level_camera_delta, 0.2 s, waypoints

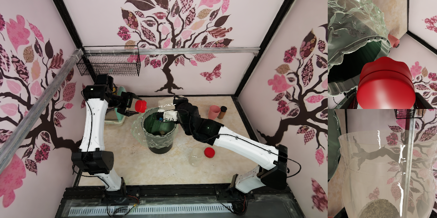R 58 514 467, -25 25 93, -4 -97 25, 74. L -135 533 471, 69 64 34, 26 -65 71, 67. Camera 881, 0 76 65, 100 0 0

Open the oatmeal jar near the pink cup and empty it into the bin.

R507487493504506473459 L468535486501503519460
